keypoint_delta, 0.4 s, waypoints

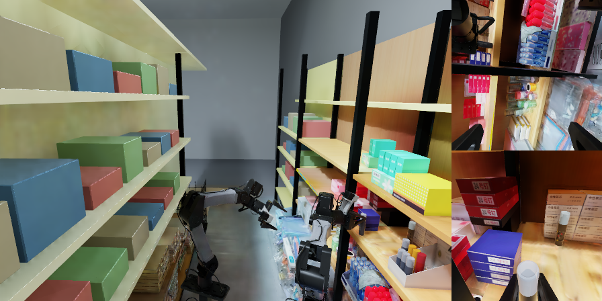R 569 493 942, 99 8 13, 14 -1 -99, 20. L 253 559 1047, 86 43 -28, -48 87 -14, 92. Camera 574, 0 21 98, 100 0 0

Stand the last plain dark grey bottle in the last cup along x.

R495479474508488442496488482 L500500500502496501498504499
